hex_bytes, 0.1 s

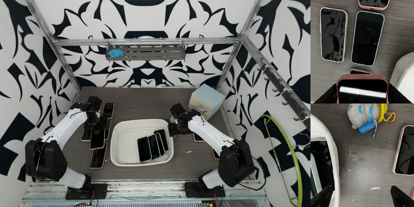R 146 769 410, 4 97 26, 99 -7 13, 90. L -329 761 426, -11 98 16, 98 8 17, 74. Camera 885, 0 78 63, 100 0 0

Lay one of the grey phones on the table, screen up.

7E87907EC7E57F580200083179982C808806831558
